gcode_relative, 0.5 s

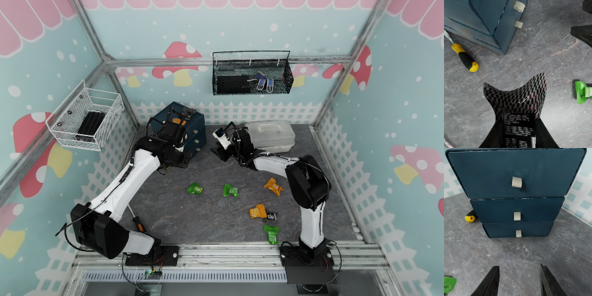R 442 62 150, 52 75 -41, 82 -57 -1, 44. L 314 198 215, 44 -7 -90, -17 -99 0, 30. Camera -136 30 859, 63 0 -78, 0 -100 0

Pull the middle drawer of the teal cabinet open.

T1 G91 G1 X13.8 Y19.4 Z-13.5 A0.6 B-0.1 C0.6 S44.4
T2 G91 G1 X0.2 Y0.4 Z0.0 A-0.1 B0.0 C-0.3 S0.0
